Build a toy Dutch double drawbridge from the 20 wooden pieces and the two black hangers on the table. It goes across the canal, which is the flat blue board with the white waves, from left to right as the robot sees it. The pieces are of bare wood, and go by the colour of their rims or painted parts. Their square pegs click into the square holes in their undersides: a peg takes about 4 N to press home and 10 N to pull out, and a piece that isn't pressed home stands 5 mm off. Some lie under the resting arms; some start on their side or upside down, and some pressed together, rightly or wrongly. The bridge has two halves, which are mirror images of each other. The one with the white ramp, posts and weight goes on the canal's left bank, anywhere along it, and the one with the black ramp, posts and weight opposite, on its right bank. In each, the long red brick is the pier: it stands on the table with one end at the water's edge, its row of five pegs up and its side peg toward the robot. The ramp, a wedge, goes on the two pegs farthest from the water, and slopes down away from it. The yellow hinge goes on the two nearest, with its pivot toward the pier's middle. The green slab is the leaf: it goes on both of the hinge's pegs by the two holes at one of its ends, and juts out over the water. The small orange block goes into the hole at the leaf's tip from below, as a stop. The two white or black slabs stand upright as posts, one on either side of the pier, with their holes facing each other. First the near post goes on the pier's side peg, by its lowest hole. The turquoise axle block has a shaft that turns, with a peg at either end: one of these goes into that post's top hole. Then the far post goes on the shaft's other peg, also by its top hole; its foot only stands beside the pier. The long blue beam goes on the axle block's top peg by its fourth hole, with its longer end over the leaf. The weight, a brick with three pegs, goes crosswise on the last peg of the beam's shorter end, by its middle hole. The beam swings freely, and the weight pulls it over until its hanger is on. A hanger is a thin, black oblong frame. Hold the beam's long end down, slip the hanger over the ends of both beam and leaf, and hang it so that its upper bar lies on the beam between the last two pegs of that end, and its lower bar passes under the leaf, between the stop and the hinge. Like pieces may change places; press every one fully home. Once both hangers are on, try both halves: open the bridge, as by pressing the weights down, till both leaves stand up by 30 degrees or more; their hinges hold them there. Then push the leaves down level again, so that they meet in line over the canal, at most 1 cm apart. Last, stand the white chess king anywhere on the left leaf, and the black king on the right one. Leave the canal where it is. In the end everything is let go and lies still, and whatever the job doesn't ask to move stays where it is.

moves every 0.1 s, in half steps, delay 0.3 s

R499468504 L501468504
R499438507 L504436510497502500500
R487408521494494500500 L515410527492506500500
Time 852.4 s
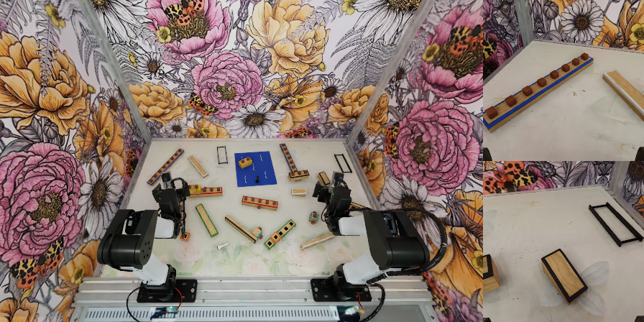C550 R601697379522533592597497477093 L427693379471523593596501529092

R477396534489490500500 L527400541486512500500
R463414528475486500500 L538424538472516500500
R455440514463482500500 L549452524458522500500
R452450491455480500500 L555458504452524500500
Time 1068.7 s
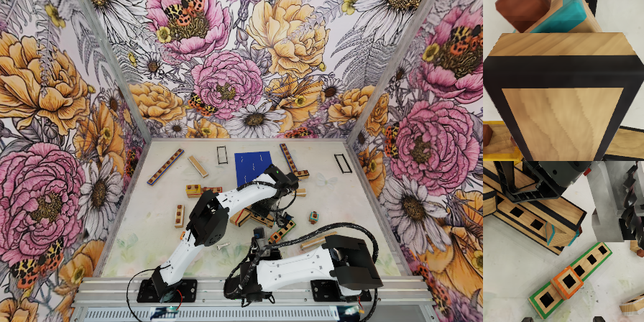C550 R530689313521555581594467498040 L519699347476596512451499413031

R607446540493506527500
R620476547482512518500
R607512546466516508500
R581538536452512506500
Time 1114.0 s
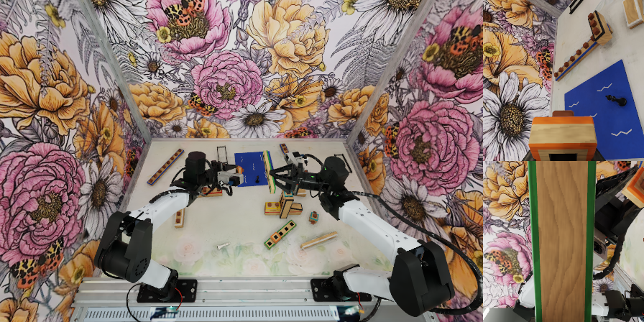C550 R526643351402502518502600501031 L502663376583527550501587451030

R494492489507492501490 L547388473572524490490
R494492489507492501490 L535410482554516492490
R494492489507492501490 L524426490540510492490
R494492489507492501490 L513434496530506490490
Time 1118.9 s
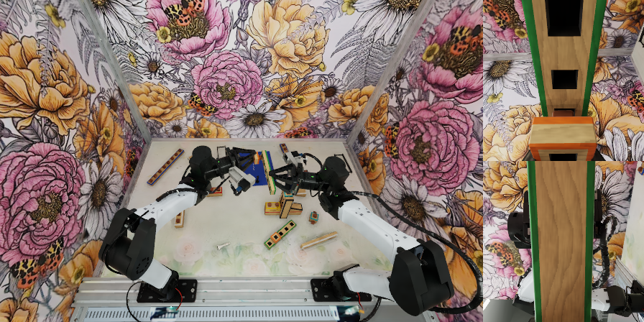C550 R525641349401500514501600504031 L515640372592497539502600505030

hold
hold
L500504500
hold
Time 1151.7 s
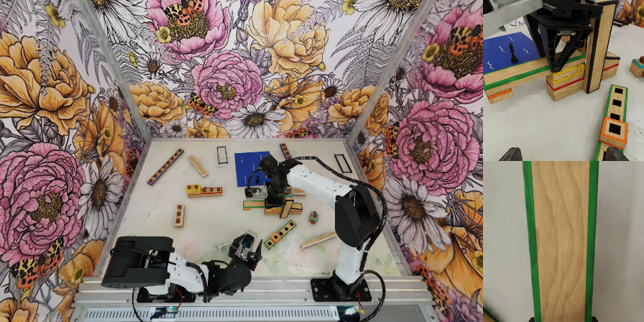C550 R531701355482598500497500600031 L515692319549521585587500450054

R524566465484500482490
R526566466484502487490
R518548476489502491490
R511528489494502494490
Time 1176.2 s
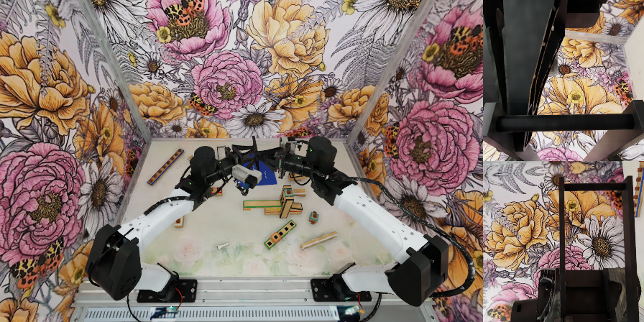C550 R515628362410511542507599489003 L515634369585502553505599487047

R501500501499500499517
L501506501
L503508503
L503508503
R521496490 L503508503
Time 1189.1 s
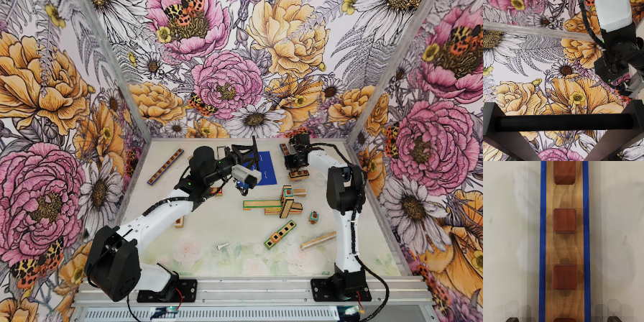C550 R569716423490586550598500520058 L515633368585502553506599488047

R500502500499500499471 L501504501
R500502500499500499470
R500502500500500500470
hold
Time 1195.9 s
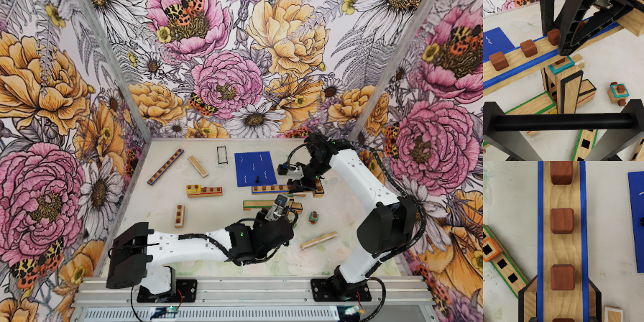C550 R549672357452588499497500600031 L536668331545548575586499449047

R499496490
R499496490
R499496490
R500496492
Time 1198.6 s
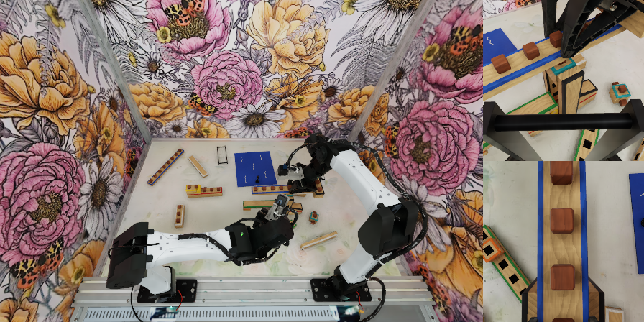C550 R549672356452588499497499600032 L535668332545548575586500449047

R504500499
R504500499
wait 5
R500502500
R499506501
R497508500497498500490
R499508501
R497510503
R497512503
R497512503
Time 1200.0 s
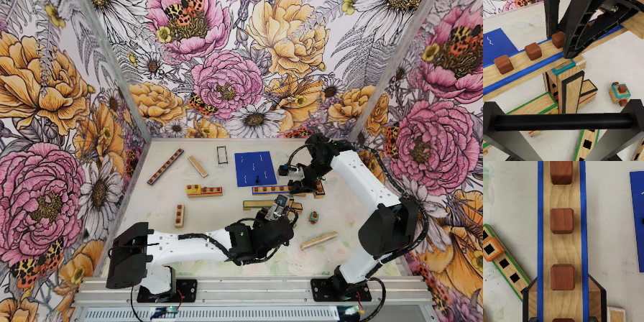C550 R550673356452588499497500600032 L535668332545548575586500449047

R497508503
R497506506
R497508506
R497508506
R497506506
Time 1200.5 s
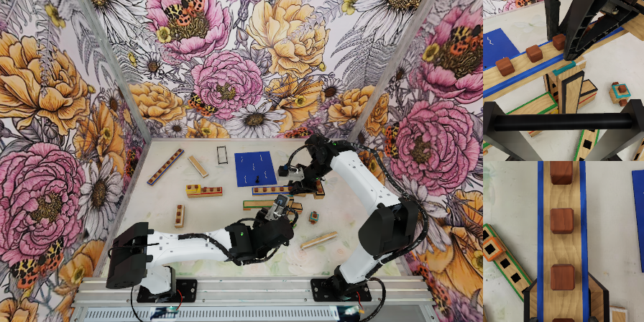C550 R550673356452588499497500600032 L535668332545548575586500449047

R497506506
R497508506
R497506506
R497506506
R497506506
R497508506
R497506506
R497506506
R497506506
R497506506
R497506506
R499506504
R497506503
R497506503
R499506501
R499506501
R499506501
R499506501
R499506501
R499506501
R499504501
hold
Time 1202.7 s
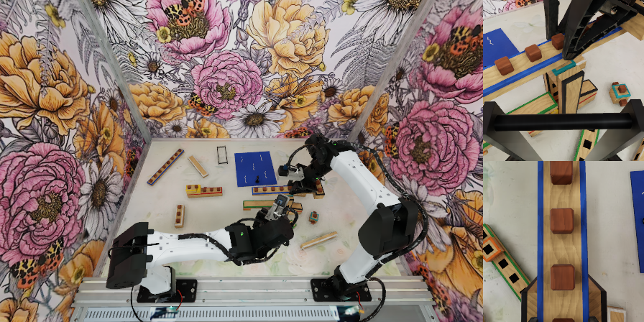C550 R549673356452588499497500600032 L535668332545548575586500449047

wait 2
R500502497
R500504497503502503490
R506516494499502499490
R513526493496502496490
R520532489493502487490
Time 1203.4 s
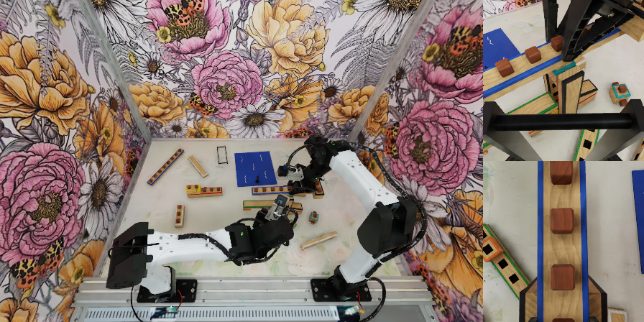C550 R549674357452587498497501600032 L535668332545548575586500449047

R525542486492502483490
R528546483487502479490
R533548482486502477490
R531548480485502476490
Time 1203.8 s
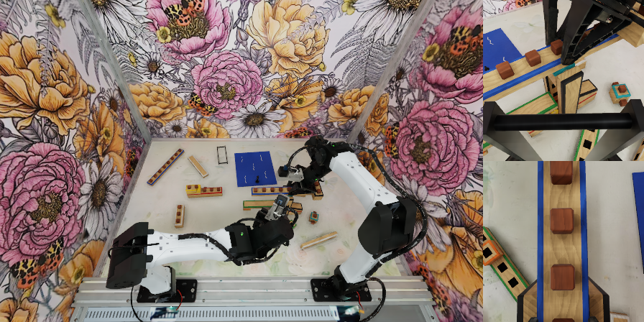C550 R549676357450586498497501600032 L535668332545548575586500449047

R531548480485502476490
R523532486490502484490
R513516490496502490490
R507504493500502494490
R503492497501502499490
R503494497
R503494497
R503494497
R503494497
R503494497
R503494497
R503494497
R503494497
R503494497
R503494497
R503494497
R501494496
R500494497
R500494497
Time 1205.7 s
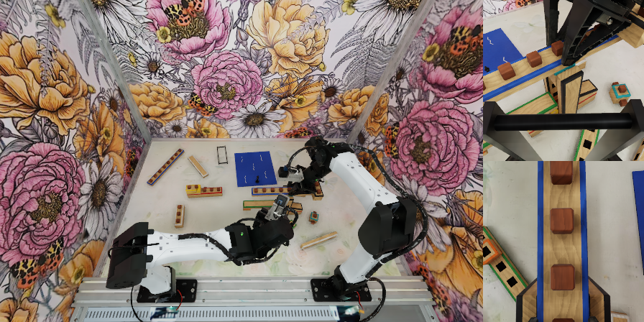C550 R549676357450587498497501600032 L535668332545548575586500449047

R499494499
R497494497
R497494497
R497494497
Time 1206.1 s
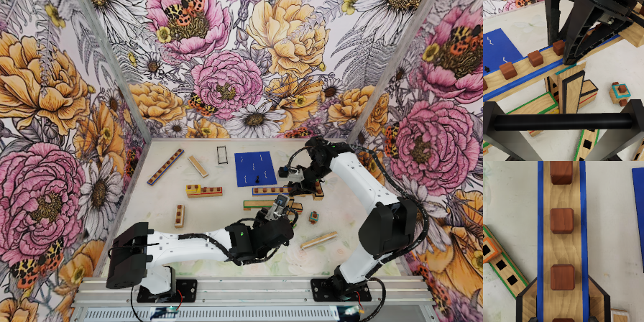C550 R550676357451587498498501600032 L535668332545548575586500449047

R499494499
R499494499
R497494497
R497494497
R497494497
R499494499
R499494499
R497498500501500496490 L489490514497508508490
R496500499500500489490 L477480528493516518490
R497500500500500480490 L449460539484532530490
R496500501500500475490 L426440537477548537490
R494502503500500472490 L402428512474562537490
R494506506500500469490 L393432486470574535490
R497512508499502467490 L405470462469584528490
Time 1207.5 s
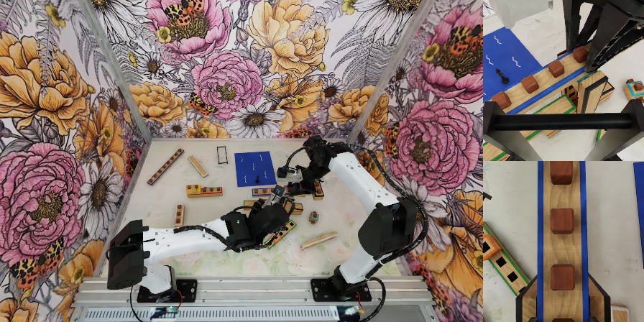C550 R549675356457590499498500600032 L529664341543557570583506445047

R499514510499502467490 L421502452467592521490
R500516511499502470490 L452546463470594507490
R500514511499502473490 L480566477475596491490
R501514510497502480490 L506594500485590473490
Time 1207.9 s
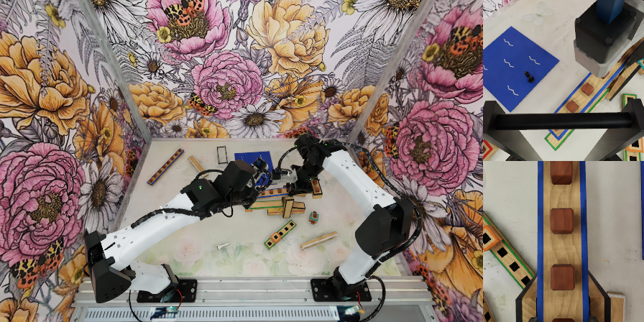C550 R548674355470595500498499600032 L510652347551569551566507425047

R501514510499500487490 L517626517489586463490
R501512510499500493490 L514636523500576452490
R499512510 L510618530511566441490
R496512510 L501590516526556432490
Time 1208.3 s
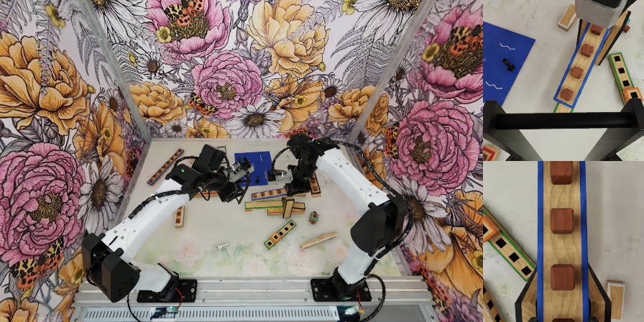C550 R548675355479598500499500600032 L502667352565572522538494408047

R496512510 L497568508533548431490
R497512511 L517538494533540436490
R496510510 L540512489531532446490
R496512510 L541488485524526459490
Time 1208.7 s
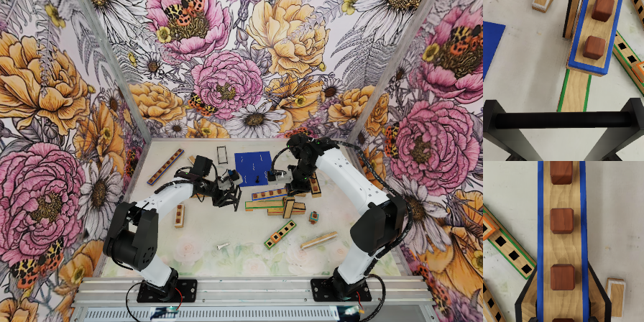C550 R548675355479598500499500600032 L497691358582557507517488402047

R496512510 L535476482516522470490
R496512510 L523478480507516479490
R496512510 L516488476499514484490
R496512510 L513494473496512487490
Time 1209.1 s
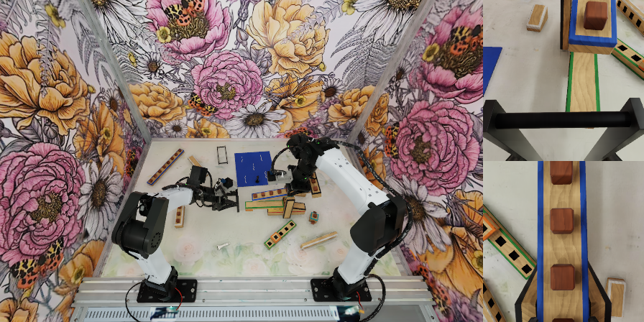C550 R548675355479598500499500600032 L500694360590542507508499400047

R496510510 L511496472493512487490
R494508508 L511498472493512487490
R493506507 L511498469492512489490
R491506506 L511500469492512489490
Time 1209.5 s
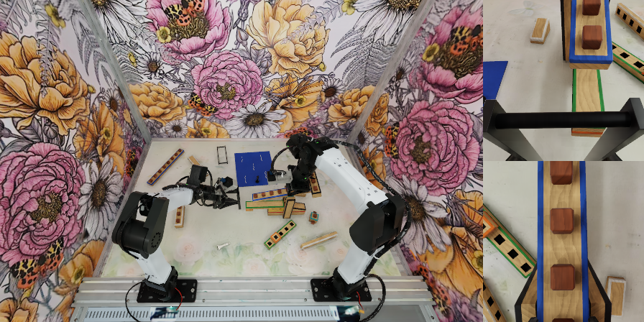C550 R549675356481598500500500600032 L500692361591540508508503400047

R491506506 L510502468490512490490
R491506506 L510502468490512490490
R491506506 L510502468490512490490
R491506506 L510502468490512490490
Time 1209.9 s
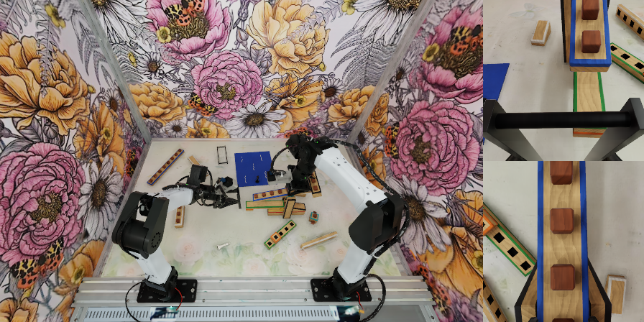C550 R549676356482598499500500600032 L501692361592539508507503400047

R491506506 L510502468490512490490
R493504504 L509502472490510490490
R492504503 L507502479493508493490
R493504501 L503500489496506496490
R493504501 L503496494
R493504501 L501498496
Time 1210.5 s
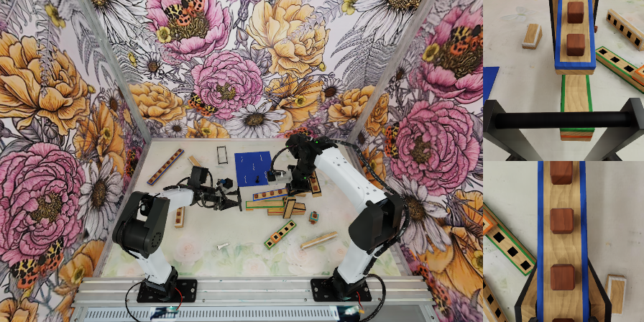C550 R549676356482598499500501600032 L502693358593537503504500400047

R493504501 L501498496
R493504501 L501498496
R494504503 L501496496
R494504503 L501496496
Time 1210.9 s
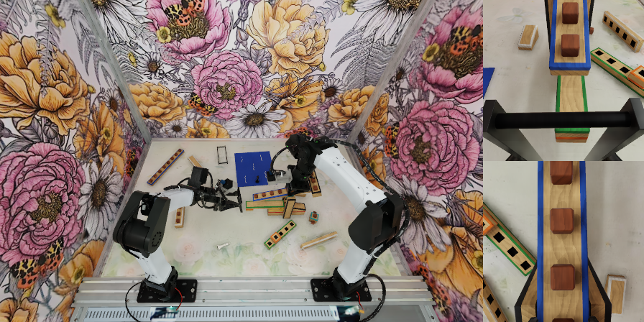C550 R549676356482598499499501600032 L502693357593536502503499400047

R493504501 L501498496
R496506501 L501498496
R494506500 L504500493499504496490
R493506501 L504504490499506493490
R494506500 L510504490499506493490
R494506500 L514502492500506494490
R496506501 L520498494
R496504501 L521496496
R494506500 L520496500
R493506501 L513498501
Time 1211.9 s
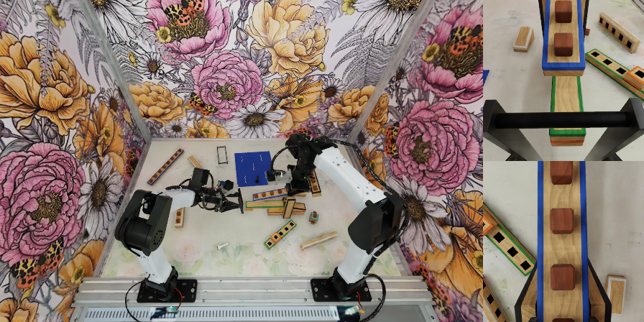C550 R549676356482598499499501600032 L504693356594534500500500400047

R496506501 L507500501
R494506500
R494506500
R494504500
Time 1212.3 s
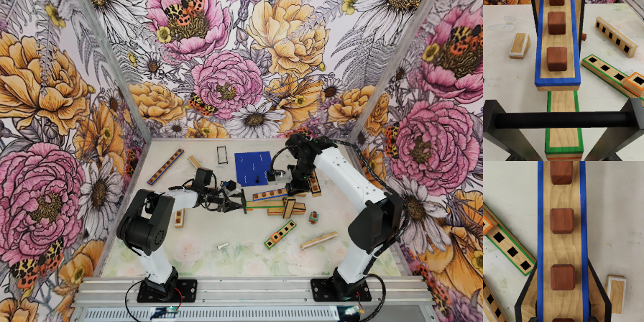C550 R549676356482598499499501600032 L506693356594533499499500400047

R496506501
R494506503
R493506501
R494504500
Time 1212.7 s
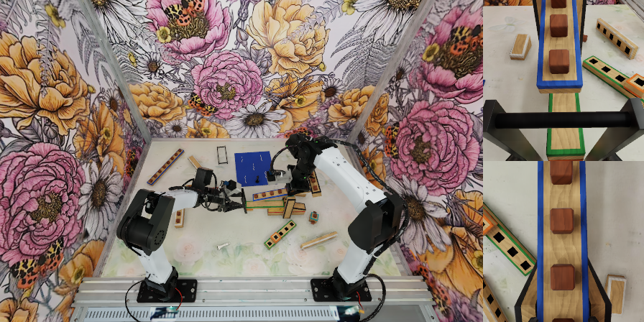C550 R549676356482598499499501600032 L506693356594533499499500400047

R496506501
R494506500
R496506501
R494506503
R493504501
R494506500
R494504503
R494506503
R494506500
R493504501
R494506500
R496506501
R494506500
R494506500
R496506501
R496506501
R496506501
R494506500 L504502501
R494506500 L508502500
R496504501 L517500500
R494504500 L521498501
R494506500 L521498504
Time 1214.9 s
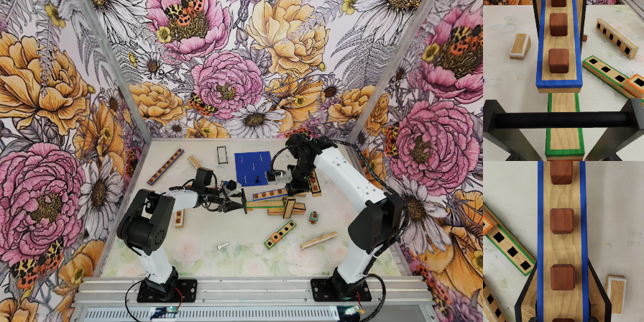C550 R549676356482598499499501600032 L507693356594533499499499400047

R494506500 L520498506
R496504501 L513496507
R496506501 L514494509
R494506500 L514494509
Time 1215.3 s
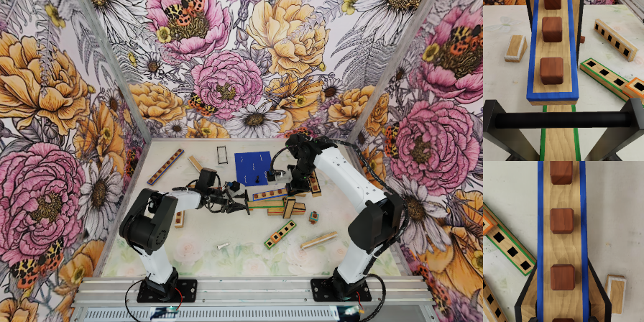C550 R549676356482598499499501600032 L510694355594533498498499400047

R496506501 L517496509
R494504500 L514494509
R494506500 L507492510
R494504500 L504490510
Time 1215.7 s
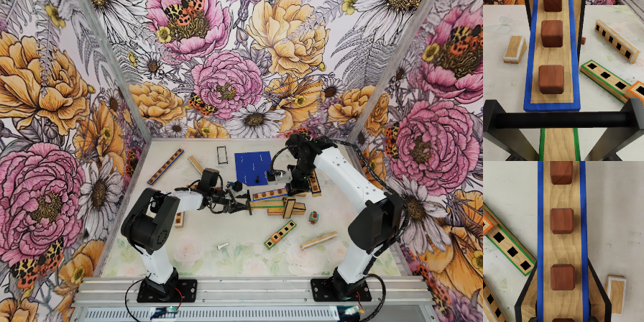C550 R549676356482598499499501600032 L512694355594534498499498400047

R494506500 L503490511
R496504501 L501490510
R496506501 L503490508
R494506500 L503490508
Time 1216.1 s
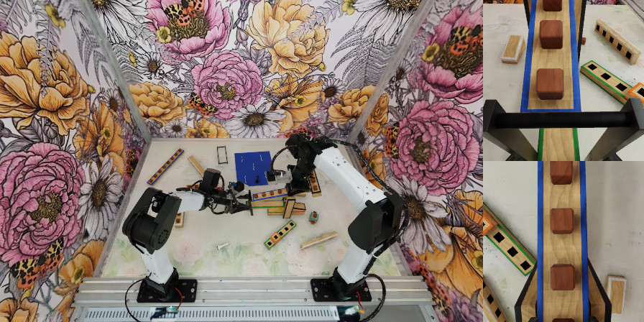C550 R549676356482598499499501600032 L513694355594534498499498400047

R494504500 L503490508
R496506501 L503490508
R494506500 L503490508
R494504500 L503490508
R496506501 L501492507
R494506500 L501492507
R494506500 L501492507
R494506500 L501492507
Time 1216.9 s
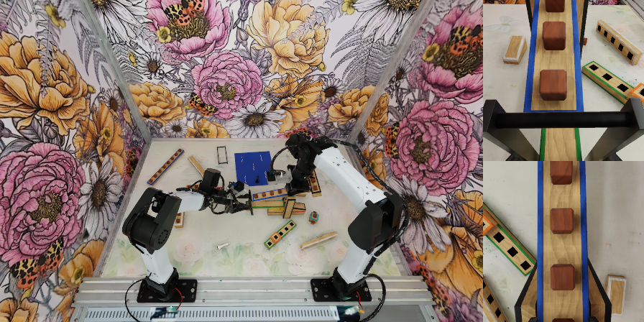C550 R549676356482598499499501600032 L513694355594534499499498400047

R494504500 L501492507
R496504501 L501492507
R496504501 L503494506
R494504500 L501494504
R496504501
R496504501
R494504500
